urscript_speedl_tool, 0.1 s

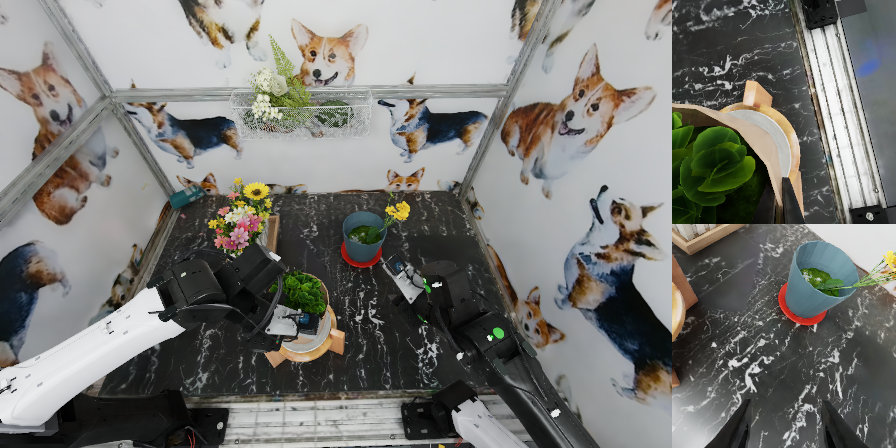R 148 588 291, -31 70 65, 76 -23 61, 50. L -89 568 187, 50 87 -4, -20 7 -98, 4. Camera 794, 0 77 64, 100 0 0

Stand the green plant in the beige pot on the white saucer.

speedl(in_tool([0.000, 0.000, 0.000, 0.00, 0.00, 0.00]), a=5) # right
rq_move(119) # right
speedl(in_tool([-0.006, 0.005, -0.008, 0.03, 0.00, 0.03]), a=5) # left
rq_move(255) # left
